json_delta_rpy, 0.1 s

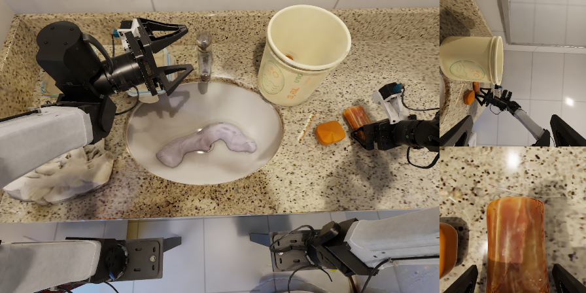R 286 -425 27, 46 14 -88, 24 -97 -2, 82. L 374 49 236, 40 -92 -2, 5 0 100, 88. Camera 54 3 564, 35 -4 -94, -5 -100 2

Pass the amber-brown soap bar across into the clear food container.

{"right": {"grip": 0.87}}
